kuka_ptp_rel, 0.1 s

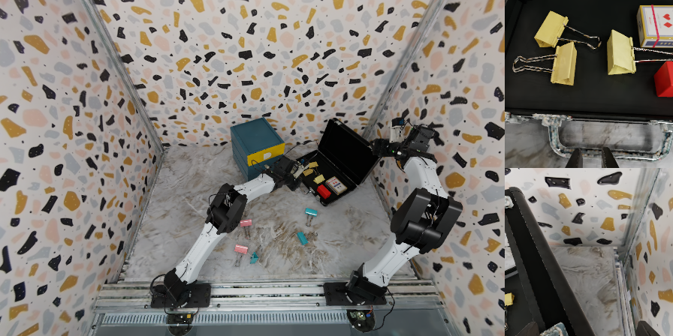R joints -27 107 93 -20 -24 -13, 510 -488 264, 86 1 -50, 1 -100 -2, 64. L joints -44 147 120 -14 11 9, 472 -171 67, 43 -64 -64, -83 -56 0, 12. Camera -123 51 877, 64 0 -77, -1 -100 -1

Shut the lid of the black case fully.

R: PTP_REL {A1 0.00, A2 -0.03, A3 -0.06, A4 0.09, A5 -0.06, A6 -0.08}
R: GRIP(64.7)
L: PTP_REL {A1 0.00, A2 0.00, A3 0.02, A4 -0.05, A5 0.00, A6 0.00}
L: GRIP(10.5)
